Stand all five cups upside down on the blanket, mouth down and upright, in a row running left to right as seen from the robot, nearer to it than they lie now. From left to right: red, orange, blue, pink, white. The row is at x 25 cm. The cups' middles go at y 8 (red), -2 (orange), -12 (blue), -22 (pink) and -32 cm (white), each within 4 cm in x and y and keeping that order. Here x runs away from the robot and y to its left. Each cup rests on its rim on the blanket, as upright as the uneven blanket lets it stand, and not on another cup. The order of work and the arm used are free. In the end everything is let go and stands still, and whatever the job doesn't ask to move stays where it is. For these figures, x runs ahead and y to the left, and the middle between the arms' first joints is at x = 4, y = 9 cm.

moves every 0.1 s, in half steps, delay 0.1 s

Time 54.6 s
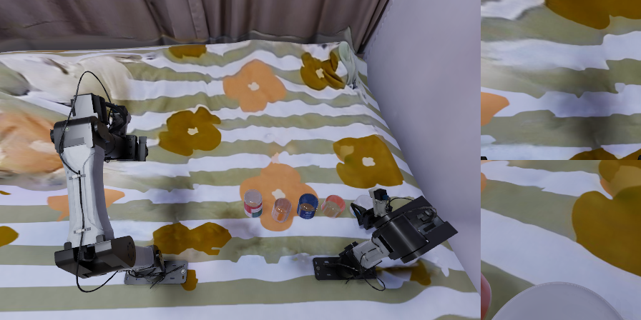C557 R613717344465542584593501538059 L423655355501589545600499500093

R504502498
R504502496498504500523
R504502496498504500523
R506496499502504500513
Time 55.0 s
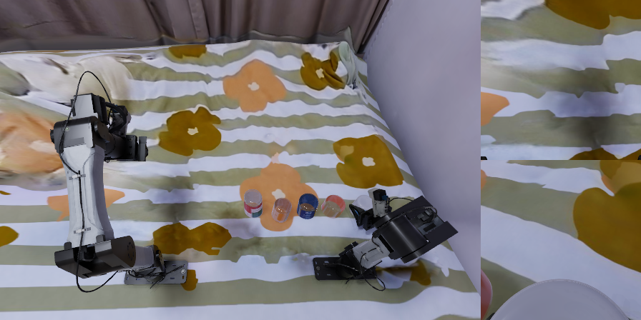C557 R612719344466544583593502538075 L423655355501589545600499500093

R506490501
R506488503506502499500
R506486503506502499500
R509468505506502499500
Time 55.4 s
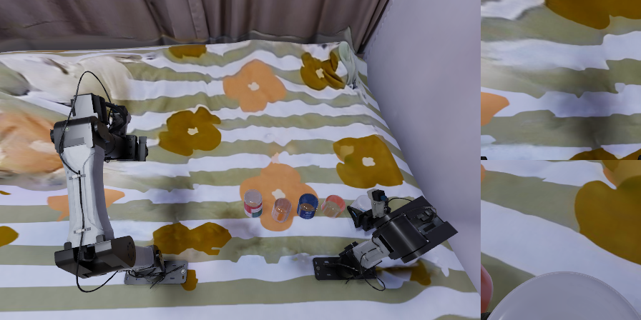C557 R612720343466546582593502537081 L423655355501589545600499500093

R509452505506502501500
R511414507508504495500
R519382510511506489500
R504360502512512483500
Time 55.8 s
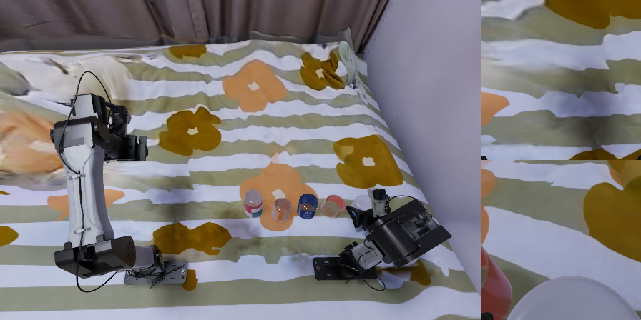C557 R610714342465547581593507536081 L423655355501589545600499500093

R483354492510516481500
R460368478498524480510
R447384469488530481510
R467414473469532487505
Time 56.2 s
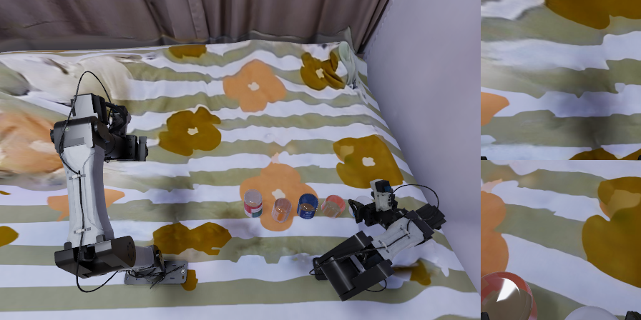C557 R604695339475550583595497530088 L423655355501589545600499500093

R494436478453534492500
R521460488447534495500
R533472491451532493500
R536480495463530492500
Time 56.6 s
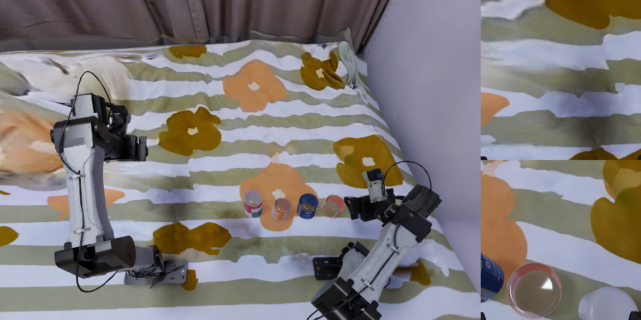C557 R599687335485570570597499523091 L423655355501589545600499500093

R530478495475524490500
R520474498489516491500
R514472501499512492500
R506472503506506495500
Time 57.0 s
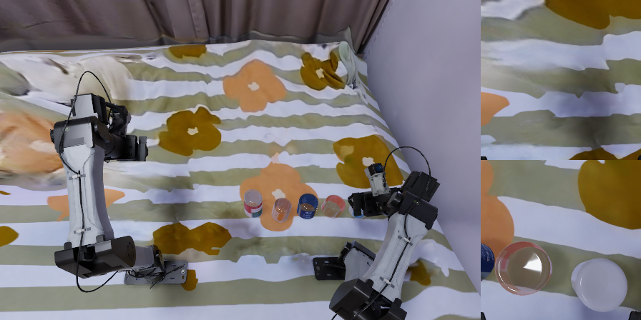C557 R602688334493582557599499514091 L423655355501589545600499500093

R503470506508504497500
R501468508510502497500
R499468508510502497500
R499468508512500497500
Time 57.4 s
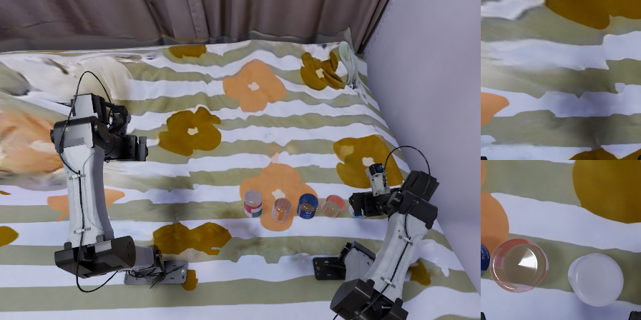C557 R603688334494583555599499512091 L423655355501589545600499500093

R499468508512500497500
R499466508512500497500
R499466508512500497500
R499468508512500497500
R499466508512500497500
R499466508512500497500
R499466508512500497500
R499466508512500497500
R499466508512500497500
R499474506510500499500
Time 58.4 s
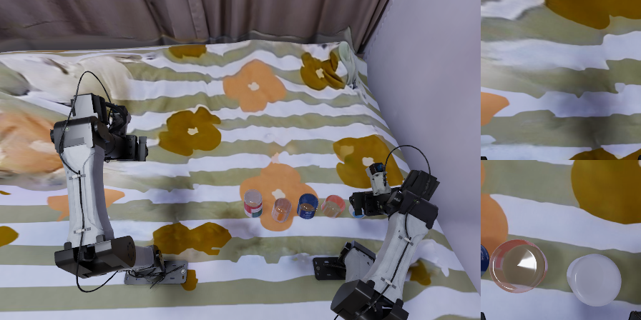C557 R603687334496583556599498511091 L423655355501589545600499500093

R496484504506500501500
R496492502
R496494502
R496494502
R496494502
R496494502
R496494502
R496496502
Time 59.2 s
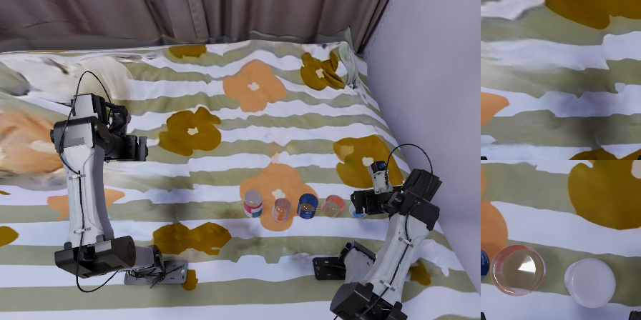C557 R603685334496581558599497511091 L423655355501589545600499500093

hold
hold
hold
hold
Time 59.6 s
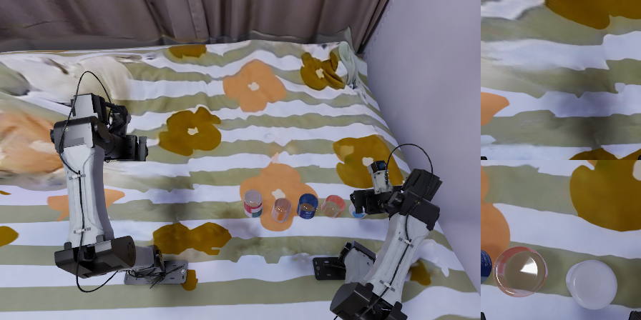C557 R603684335495581559599497511091 L423655355501589545600499500093

hold
hold
hold
hold
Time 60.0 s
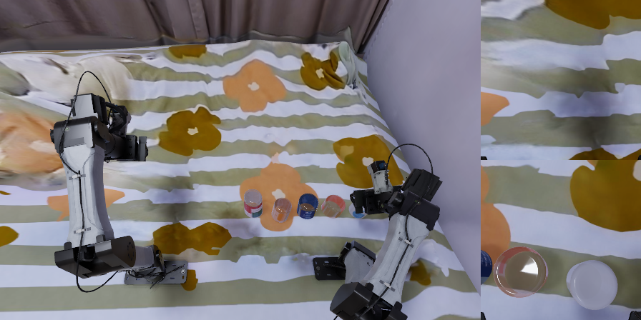C557 R603684335495581559599498511091 L423655355501589545600499500093

hold
hold
hold
hold
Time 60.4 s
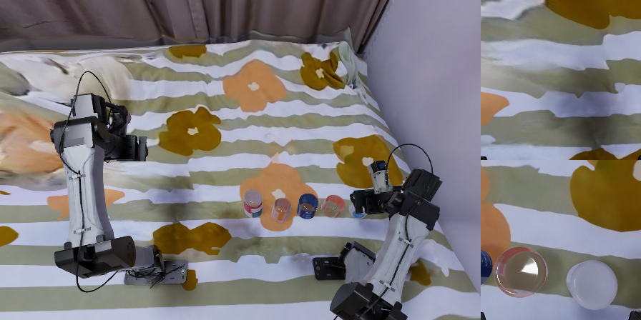C557 R603684335495581559599498511091 L423655355501589545600499500093

hold
hold
hold
hold
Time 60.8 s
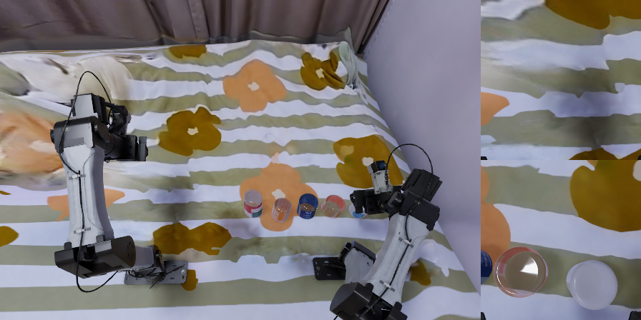C557 R603684335495581559599498511091 L423655355501589545600499500093

done
